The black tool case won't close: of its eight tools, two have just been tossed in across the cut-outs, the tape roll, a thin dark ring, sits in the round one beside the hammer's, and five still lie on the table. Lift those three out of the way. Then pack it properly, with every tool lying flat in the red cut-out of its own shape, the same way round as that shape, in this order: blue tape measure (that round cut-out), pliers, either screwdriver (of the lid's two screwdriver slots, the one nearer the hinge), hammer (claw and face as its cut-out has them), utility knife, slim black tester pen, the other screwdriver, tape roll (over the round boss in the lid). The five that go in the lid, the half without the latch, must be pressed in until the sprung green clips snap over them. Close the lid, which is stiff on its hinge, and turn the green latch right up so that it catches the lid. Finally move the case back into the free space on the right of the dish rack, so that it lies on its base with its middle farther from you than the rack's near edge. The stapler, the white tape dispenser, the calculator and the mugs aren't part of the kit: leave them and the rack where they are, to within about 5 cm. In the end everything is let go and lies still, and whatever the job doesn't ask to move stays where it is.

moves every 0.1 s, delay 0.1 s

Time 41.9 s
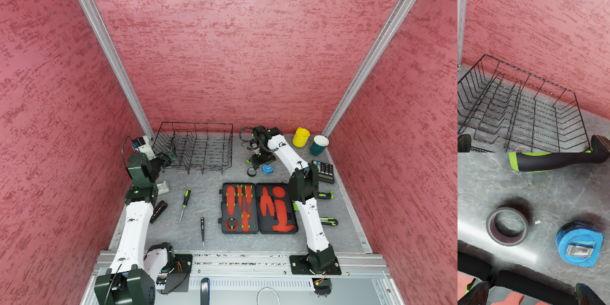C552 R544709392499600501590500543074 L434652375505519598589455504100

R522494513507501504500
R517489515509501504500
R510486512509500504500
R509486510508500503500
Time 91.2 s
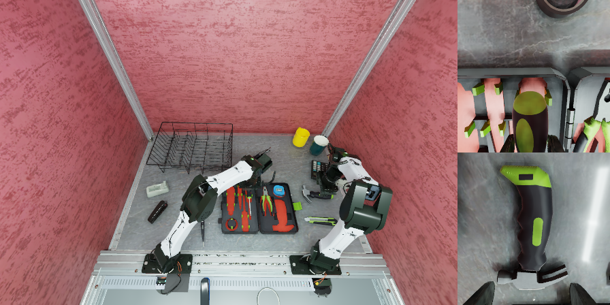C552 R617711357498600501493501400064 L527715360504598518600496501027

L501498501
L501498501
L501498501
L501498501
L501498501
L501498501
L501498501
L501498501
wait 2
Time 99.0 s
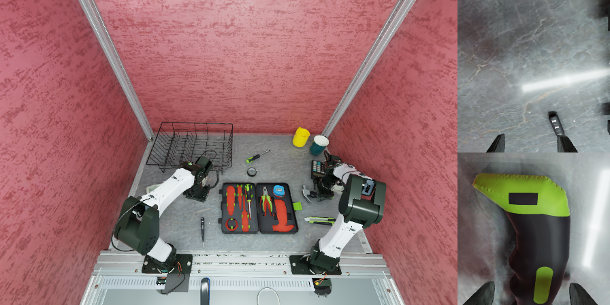C552 R619725357498600501494501400064 L462707340497600505597504476043

L460489482499512497500
L462490482499512497500
L467491482500512498500
L473491484500511498500
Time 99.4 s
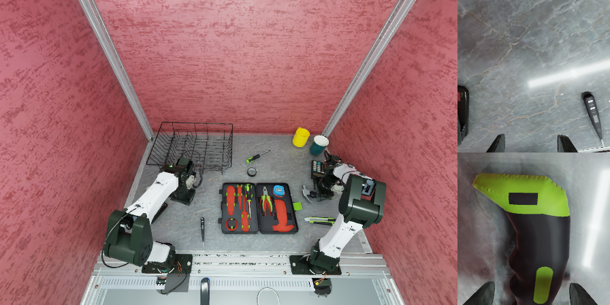C552 R619725357498600501494501400064 L449706336497600503596503471043

L480491487500510497500
L484492489500509497500
L491493491501507497500
L493493491502506498500
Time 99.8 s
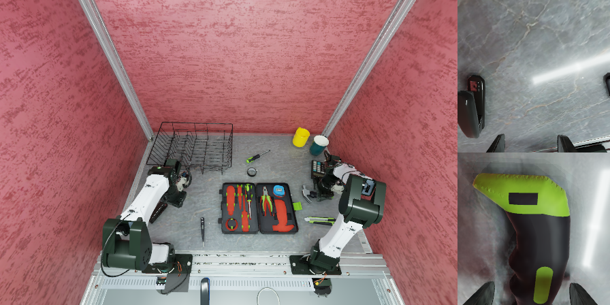C552 R619725357498600501494501400064 L441705334498600501594502465043

L494493492502505498500
L493493492502504498500
L493493492502503498500
L494493492502503498500
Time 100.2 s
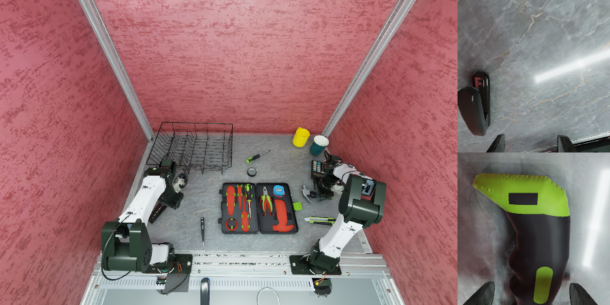C552 R619725357498600501494501400064 L438705332498600501592502462043

L494493492502503497500
L496493493502503497500
L499493494502503498500
L502493495502502498500
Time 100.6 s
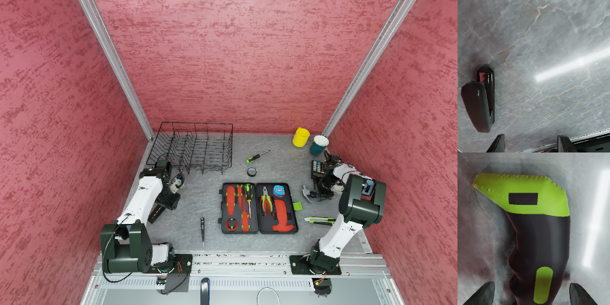C552 R619725357498600501494501400064 L436705331499600500592501461043

L502493496503502498500
L502493496503501498500
L502493496503501498500
L502494496
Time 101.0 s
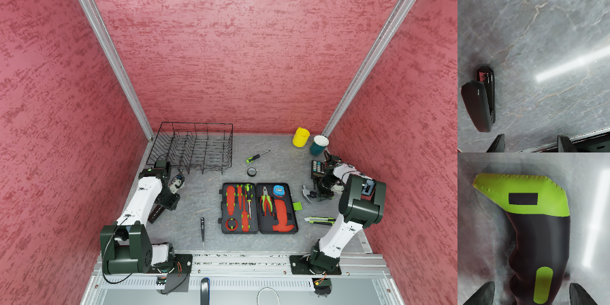C552 R619725357498600501494501400064 L436704331500600502591501459043

L502498497
hold
hold
hold
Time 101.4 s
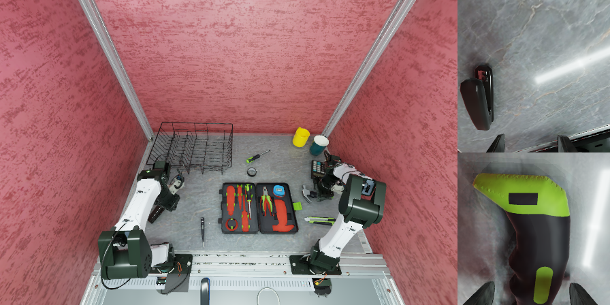C552 R619725357498600501494501400064 L436703330501600503591500459043

hold
hold
R500500500500500500460
R500500500500500500460
R500500500500500500460
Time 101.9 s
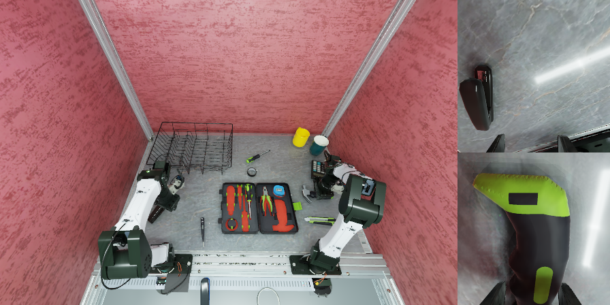C552 R619725357498600501494501400044 L436703330501600503591500459043

R500500501500500500460
R500500501500500500460
R500500501500500500460
R500485501
R500471501
R496452500501497500490
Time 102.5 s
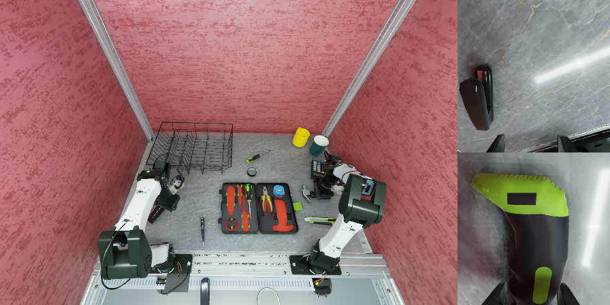C552 R619725356498600499494499400043 L436703330501600503591500459043

R494437502503495499490
R485440497505487499490
R477448491505480498490
R470464485504474499490
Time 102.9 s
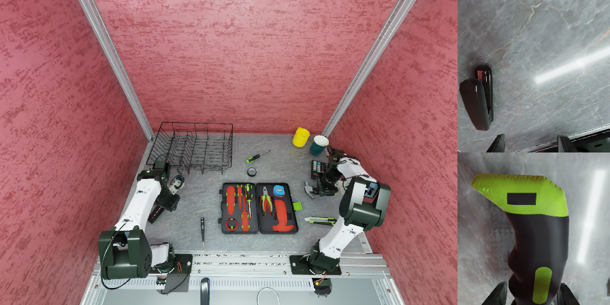C552 R617711356498600500501500400043 L436703330501600503591500459043

R467478484503472499490
R468487482503471499490
R470489484504471499490
R471487487506471499490
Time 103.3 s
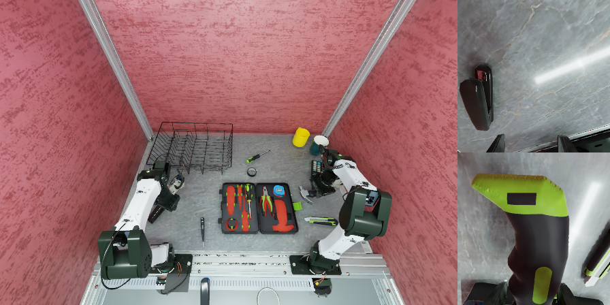C552 R607709350498600497527498404043 L436703330501600503591500459043

R471486490508471499490
R471487491508471499490
R471488492508471499490
R471489493508471500490
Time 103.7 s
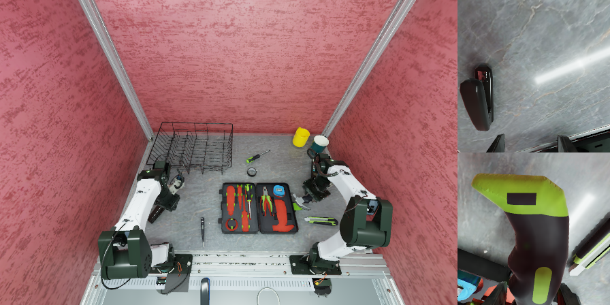C552 R598709346498600498550499413043 L436703330501600503591500459043

R471489493509471500490
R471489493509471500490
R470489493509471500490
R470490493509472500490
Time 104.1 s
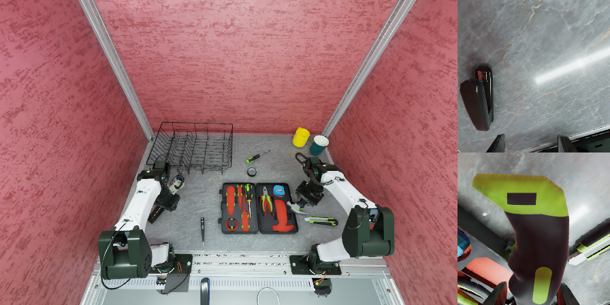C552 R589708342498600499572501431043 L436703330501600503591500459043

R470491493508472501490
R471491493508472501490
R471490493508472501490
R470491492509472501490
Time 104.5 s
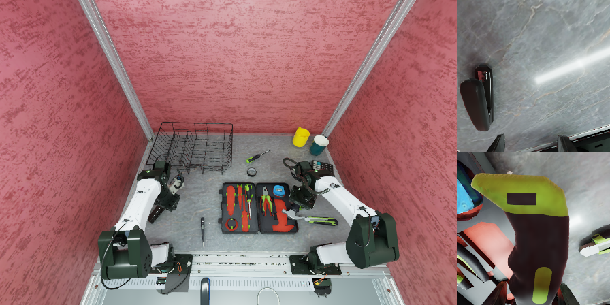C552 R578708338498600500590502456043 L436703330501600503591500459043

R469491492509472502490
R472498493508475502490
R476503496508478502490
R480505498508482502490
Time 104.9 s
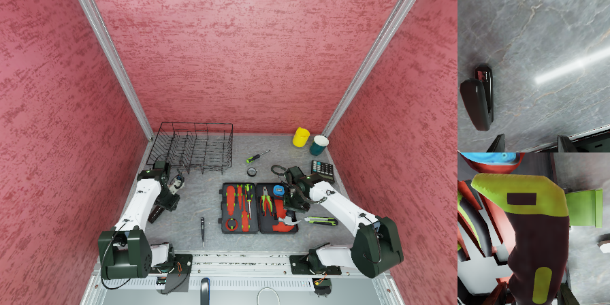C552 R570709333498600501598502478043 L436703330501600503591500459043

R484502502508487503490
R487500507509491504490
R490500509508494504490
R491500509508495504490
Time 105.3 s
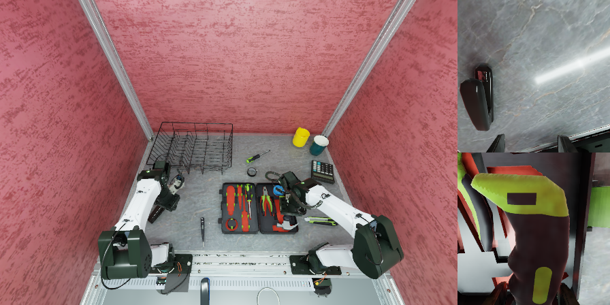C552 R567714331498600501599502490043 L436703330501600503591500459043

R491500508507496504490
R491501508507496503490
R491502508507496503490
R491502508506496503490
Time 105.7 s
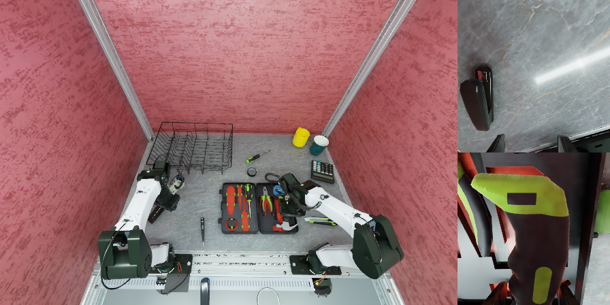C552 R567716331498600502600502491043 L436703330501600503591500459043

R491499508506497503490
R492497508506497503490
R492496507505497503490
R493496506505498503490
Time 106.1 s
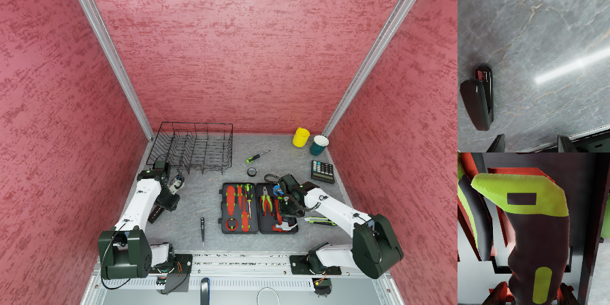C552 R566717331498600503600503492043 L436703330501600503591500459043

R493495506505498503490
R493495506505498503490
R493495506504498503490
R495495505504498502490
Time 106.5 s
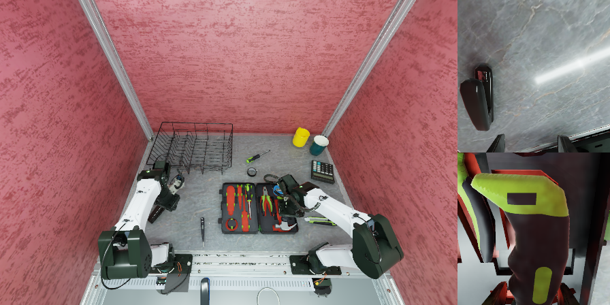C552 R566717332497600505600504493043 L436703330501600503591500459043

R497495503503499502490
R498496502
R499498501
hold
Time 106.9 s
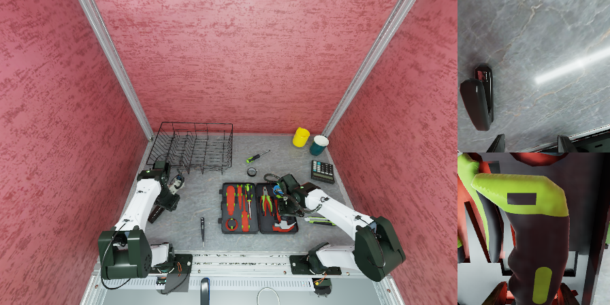C552 R565715333495600508600505494043 L436703330501600503591500459043

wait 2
R500505500497500499490
R500509500496500499490
R501511500495500498490
R501511501495500498490
R501511501495500499490
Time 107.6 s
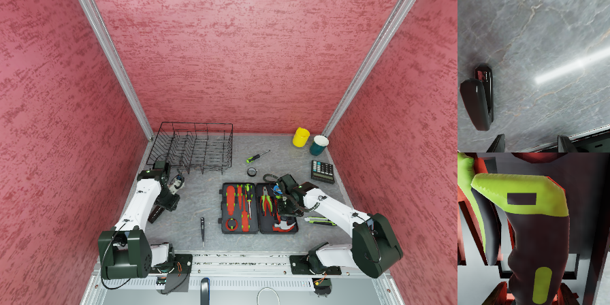C552 R565718332497600504600503495043 L436703330501600503591500459043

R500511501495500499490
R500511501495500499490
R500507501496500499490
R501504501497501500490
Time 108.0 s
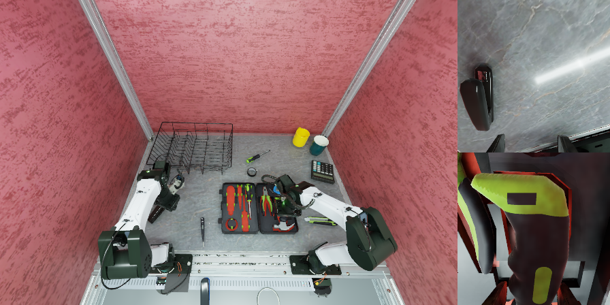C552 R565721332498600501600502496043 L436703330501600503591500459043

hold
hold
hold
hold
hold
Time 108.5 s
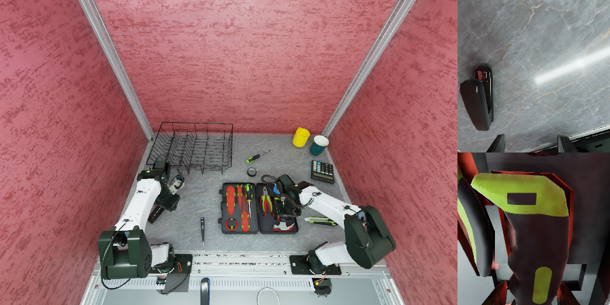C552 R565721333498600500600502495043 L436703330501600503591500459043

hold
R499499501
hold
hold
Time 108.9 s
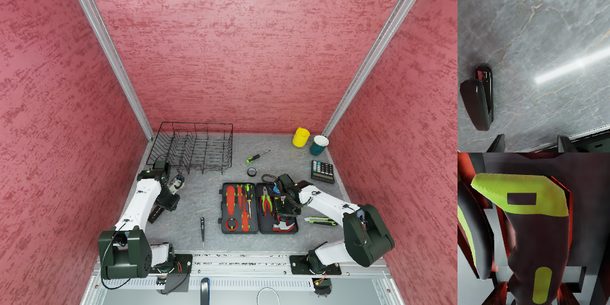C552 R565721333497600500600503495043 L436703330501600503591500459043

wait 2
R501503499498500499490
R502505498497500498490
R502505497497500498490
R502505497497500498490
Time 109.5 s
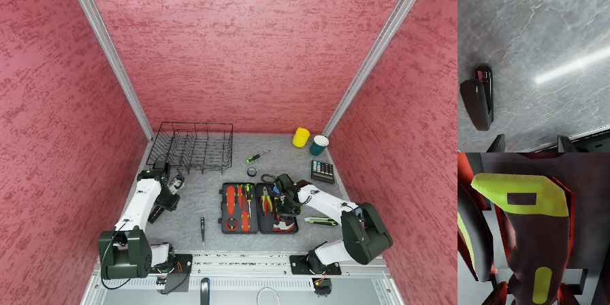C552 R565723333498600498600502495043 L436703330501600503591500459043

R502506498
R502507498
R502507499498500499490
R502507498
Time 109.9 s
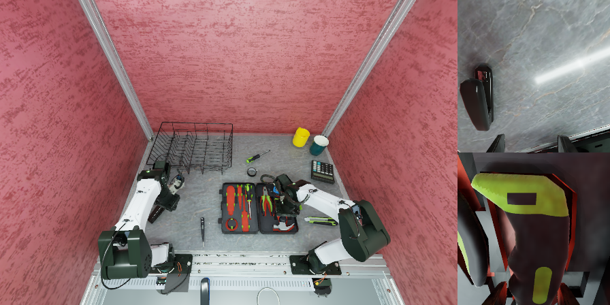C552 R565724333499600496600501495043 L436703330501600503591500459043

R502507498
R502507497
R502507497
R502507497
R502507497
R502506497
R502506497
R501502497500500499490
R501498496501500500490
R501498496
R501498496
R501498497
R501498497
R502498497
R501498497
R502499497
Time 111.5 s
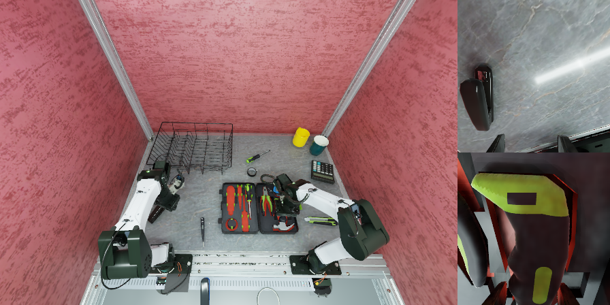C552 R565724333499600495600501494043 L436703330501600503591500459043

R501499498
R501499498
R501499499
R501499499
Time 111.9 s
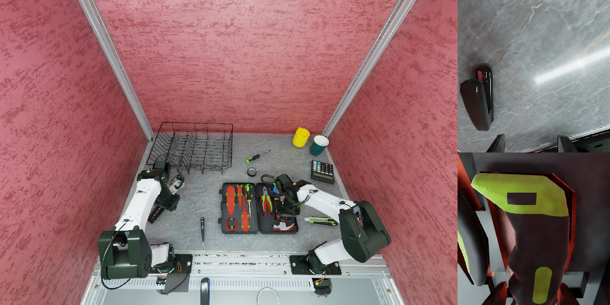C552 R565723333498600496600502494043 L436703330501600503591500459043

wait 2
R501499498
R501499496
R500500496
R500501497
R500503498499499499490
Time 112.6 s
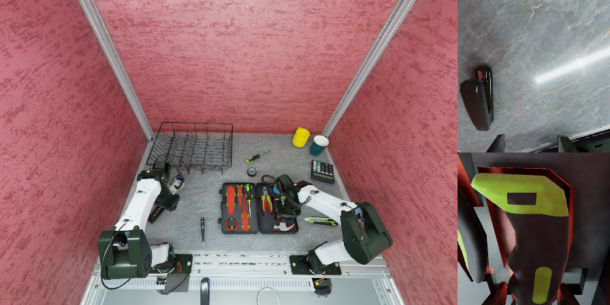C552 R565723332498600497600502494043 L436703330501600503591500459043

R500504498
R500506498498499498490
R500508499498499498490
R500507499
R500506500
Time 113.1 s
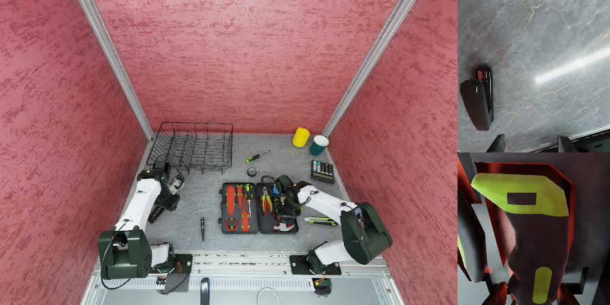C552 R565724332499600496600501494043 L436703330501600503591500459043

R500506500
R499506500
R500506500
R500505500
R500505499
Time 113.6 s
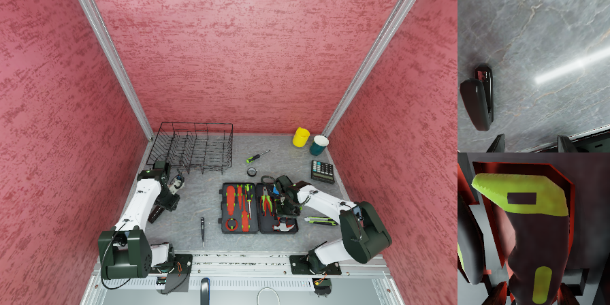C552 R565724332499600496600501494043 L436703330501600503591500459043

R500504499
R500504499
R500502499
R500500499
R501500501
R500500503
R500502503
R500503503
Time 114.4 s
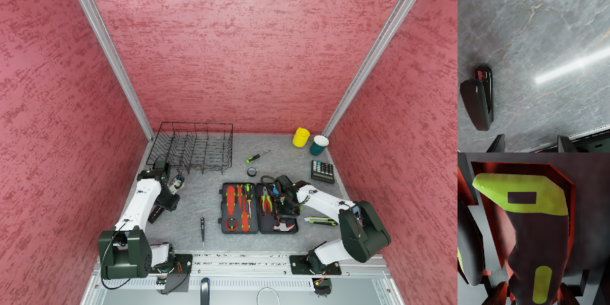C552 R565724332500600495600500494043 L436703330501600503591500459043

R500504503
R501505503
R501504502
R501504502
R501504502
R501504502
R501504502
R501504502
R501504502
R501504502
R502502502
R502499502
R502498502
R501496502
R501496503
R501496503
R501496503
R501496503
R501496503
R500496503
R500497503
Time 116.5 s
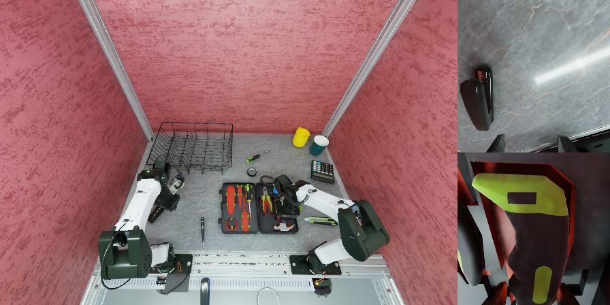C552 R565724332500600495600499495043 L436703330501600503591500459043

R500498502
hold
hold
hold
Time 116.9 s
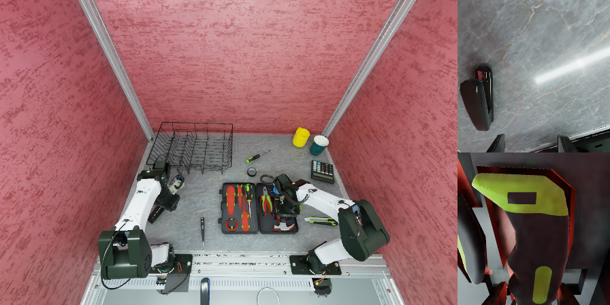C552 R565723332500600495600500495043 L436703330501600503591500459043

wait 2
R500501500499501500490
R500502500
R500505500
R499508500498501499490
R499507500
R499506501
R499506500
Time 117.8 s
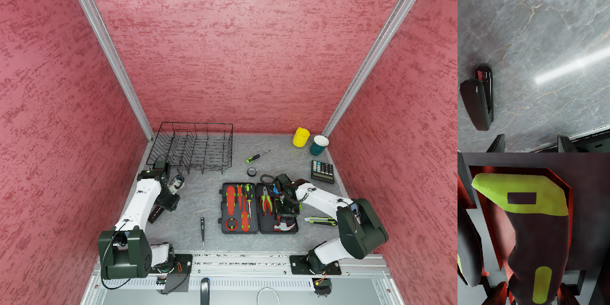C552 R566724332501600493600499495043 L436703330501600503591500459043

R499506500
R499506500
R499506500
R499506500
R499506499
R498504499503500501490
R497503499507499502490
R497504499507500502490
R498505500506500502490
R497503501504500501490
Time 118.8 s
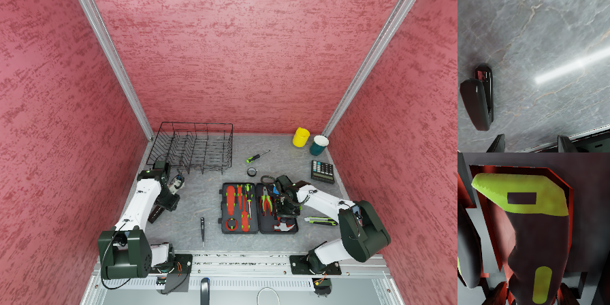C552 R566724332500600496600500495043 L436703330501600503591500459043

R498503500
R498503500
R498503500
R498503500
R498503500
R498502500
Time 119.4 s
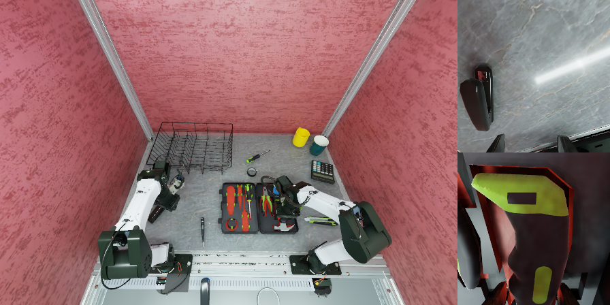C552 R566725332500600498600500495043 L436703330501600503591500459043

R498502500
R498501500
R498501500
R498501500500500501522
